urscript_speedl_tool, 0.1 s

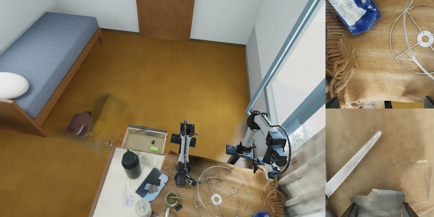R 130 1480 444, 0 100 2, -54 1 -84, 51. L 605 1196 390, -10 88 -46, -97 1 23, 93. Camera 1500, 0 81 59, 100 0 0

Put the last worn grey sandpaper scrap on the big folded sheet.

speedl(in_tool([-0.001, -0.003, 0.010, 0.00, 0.00, 0.00]), a=5) # right
rq_move(118) # right
speedl(in_tool([0.000, 0.000, 0.000, 0.00, 0.00, 0.00]), a=5) # left
rq_move(0) # left
